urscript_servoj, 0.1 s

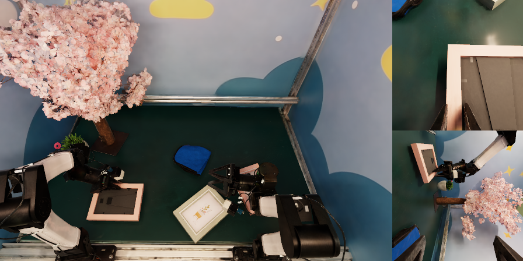R joints 2 80 13 66 -82 -91, 219 -133 177, 12 99 0, 1 0 100, 84. L joints 11 92 50 -52 42 104, 246 240 61, 4 -66 -75, -100 0 -6, 21. Camera -130 -75 868, 64 0 -77, 1 -100 0
servoj([0.0312, 1.4036, 0.2259, 1.1563, -1.4233, -1.5823]) # right
rq_move(25) # right
servoj([0.1910, 1.6106, 0.8647, -0.9134, 0.7330, 1.8107]) # left
rq_move(197) # left

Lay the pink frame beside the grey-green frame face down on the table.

servoj([0.1922, 1.6688, 0.8005, -0.8605, 0.7277, 1.8239]) # left
rq_move(255) # left
